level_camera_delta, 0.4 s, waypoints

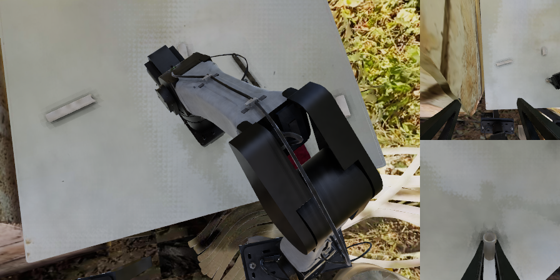R -14 651 212, 14 99 5, 56 -3 -83, 17. L -393 347 117, -12 87 49, 98 1 22, 92. Camera 669, -1 96 27, 100 2 0

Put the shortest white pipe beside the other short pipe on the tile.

R511443502501484501483 L500500500
